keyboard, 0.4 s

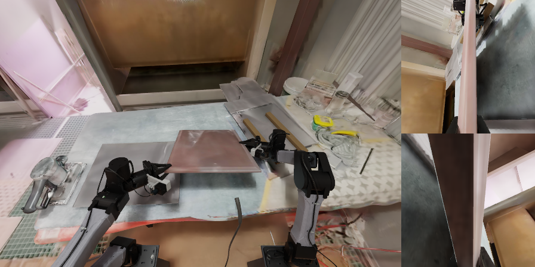R 202 698 528, -98 4 21, 7 -86 51, 16. L -142 578 323, 80 27 53, 1 88 -47, 16. Camera 825, -2 75 66, 100 2 0

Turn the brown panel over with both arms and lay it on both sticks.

R> a1 r15 s7 k3 j1 x16 L> a6 f26 s6 k6 q1 j1 x16
